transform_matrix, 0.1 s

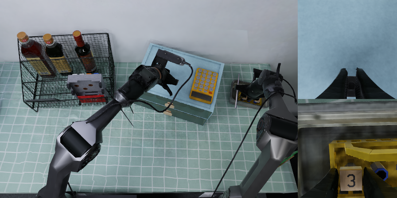R 440 -444 41, 16 -2 -99, -27 -96 -2, 24. L 453 -66 209, 55 -33 -76, -47 -88 4, 6. Camera -1 1 937, 43 -1 -90, 0 -100 1
right matrix: 0.949 -0.272 0.157 0.440 -0.272 -0.962 -0.024 -0.444 0.157 -0.020 -0.987 0.041; gripper: 0.024
left matrix: 0.686 -0.471 0.554 0.453 -0.340 -0.882 -0.328 -0.066 0.643 0.037 -0.765 0.209; gripper: 0.006

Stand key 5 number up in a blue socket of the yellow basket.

right matrix: 0.948 -0.271 0.165 0.442 -0.270 -0.962 -0.028 -0.445 0.166 -0.018 -0.986 0.045; gripper: 0.034
left matrix: 0.746 -0.419 0.518 0.453 -0.221 -0.889 -0.402 -0.067 0.629 0.185 -0.755 0.236; gripper: 0.002
